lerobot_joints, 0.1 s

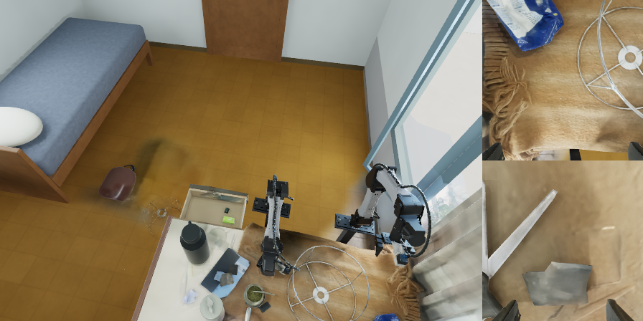R joints 5 106 70 -54 0 -65, 329 -202 35, 1 0 -100, 94 -34 2, 66. L joints 13 76 97 -84 6 12, 271 275 305, 47 0 -88, 0 -100 -1, 93. Camera 787 -227 1500, -58 -13 -81, -22 97 0
{"right_j1.pos": 5.0, "right_j2.pos": 105.7, "right_j3.pos": 70.3, "right_j4.pos": -53.7, "right_j5.pos": 0.3, "right_j6.pos": -65.1, "right_grip.pos": 71, "left_j1.pos": 13.1, "left_j2.pos": 75.8, "left_j3.pos": 97.3, "left_j4.pos": -83.8, "left_j5.pos": 5.8, "left_j6.pos": 11.8, "left_grip.pos": 100}

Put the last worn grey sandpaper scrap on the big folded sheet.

{"right_j1.pos": 5.1, "right_j2.pos": 106.7, "right_j3.pos": 70.0, "right_j4.pos": -53.4, "right_j5.pos": 0.0, "right_j6.pos": -65.2, "right_grip.pos": 72, "left_j1.pos": 13.1, "left_j2.pos": 75.8, "left_j3.pos": 97.3, "left_j4.pos": -83.8, "left_j5.pos": 5.8, "left_j6.pos": 11.8, "left_grip.pos": 100}
